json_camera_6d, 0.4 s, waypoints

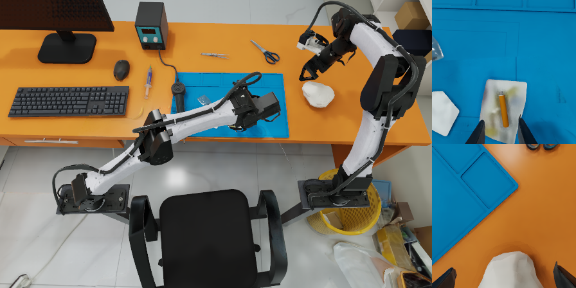R 345 -269 937, -33 26 91, 67 -61 42, 91. L 80 -107 906, -4 -18 98, 100 -4 3, 30. Camera 841, 1 -42 -91
{"right": {"position": [0.345, -0.269, 0.937], "rotation": [-0.664, -0.748, -0.029, 0.669, -0.610, 0.424], "gripper": 0.091}, "left": {"position": [0.080, -0.107, 0.906], "rotation": [-0.029, -0.983, -0.181, 0.999, -0.036, 0.033], "gripper": 0.030}}

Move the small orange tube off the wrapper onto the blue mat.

{"right": {"position": [0.347, -0.247, 0.983], "rotation": [-0.595, -0.804, 0.013, 0.650, -0.472, 0.596], "gripper": 0.092}, "left": {"position": [0.080, -0.089, 0.948], "rotation": [-0.042, -0.971, -0.235, 0.999, -0.049, 0.023], "gripper": 0.030}}
